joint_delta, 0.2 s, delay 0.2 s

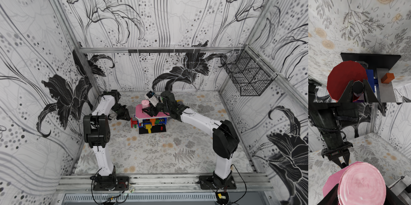R joints 40 109 88 -5 -22 -6, 387 105 240, 40 82 -40, 89 -46 -6, 66. L joints 1 115 97 -74 26 -93, 376 241 118, -2 -42 -91, 100 7 -5, 14. Camera -129 58 895, 64 0 -77, -1 -100 -1

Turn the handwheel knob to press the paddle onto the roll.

R437421447447456521501 L498507505494502503486
